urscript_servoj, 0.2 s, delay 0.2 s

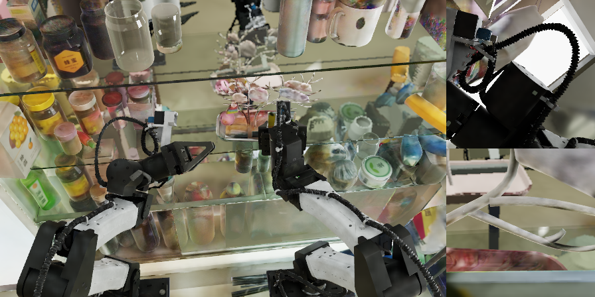R joints 21 55 31 9 30 2, 338 -186 329, 96 -15 -23, -14 -99 9, 71. L joints -21 64 21 76 55 -84, 202 6 424, 16 -94 31, -59 16 79, 24. Camera -311 6 1058, 62 -4 -78, -7 -100 -1
servoj([0.3710, 0.9645, 0.5428, 0.1574, 0.5181, 0.0358]) # right
rq_move(63) # right
servoj([-0.3626, 1.1180, 0.3740, 1.3240, 0.9624, -1.4740]) # left
rq_move(189) # left

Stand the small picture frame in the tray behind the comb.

servoj([0.3568, 0.9897, 0.5355, 0.2519, 0.4658, 0.0308]) # right
rq_move(91) # right
servoj([-0.3626, 1.1180, 0.3740, 1.3240, 0.9624, -1.4731]) # left
rq_move(182) # left
